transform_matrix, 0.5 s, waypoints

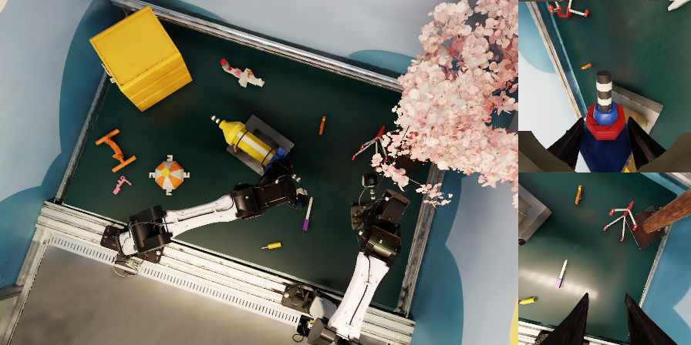R 327 -335 217, 42 4 -91, 35 -93 13, 48. L 366 -79 127, 69 -17 -70, -66 24 -71, 62. Camera 173 -67 1404, 12 4 -99, 30 -95 0
right matrix: 0.838 0.352 0.417 0.327 0.372 -0.928 0.036 -0.335 0.399 0.125 -0.908 0.217; gripper: 0.048
left matrix: -0.293 -0.660 0.691 0.366 -0.955 0.240 -0.175 -0.079 -0.051 -0.711 -0.701 0.127; gripper: 0.062

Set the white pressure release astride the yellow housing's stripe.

right matrix: 0.837 0.354 0.417 0.327 0.374 -0.927 0.035 -0.335 0.399 0.126 -0.908 0.217; gripper: 0.049
left matrix: -0.311 -0.658 0.686 0.364 -0.950 0.238 -0.201 -0.086 -0.031 -0.714 -0.700 0.127; gripper: 0.063
